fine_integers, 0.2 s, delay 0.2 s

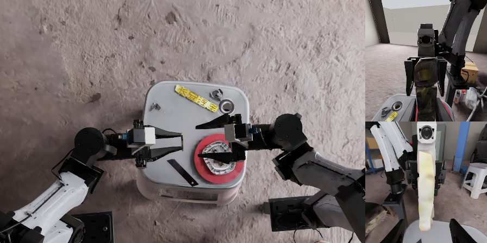R 183 -33 189, 1 100 -1, 100 -1 -1, 61. L 183 23 214, 1 -100 -1, -100 -1 1, 26. Camera 60 21 1065, 19 -2 -98, -8 -100 0
18340,-3288,18933,-12232,-12095,-12042,6069,18252,2333,21409,12216,-12057,12076,2598

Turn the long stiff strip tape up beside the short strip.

18338,-3289,18946,-12216,-12103,-12061,6167,18292,2319,21132,12350,-12027,11961,2136
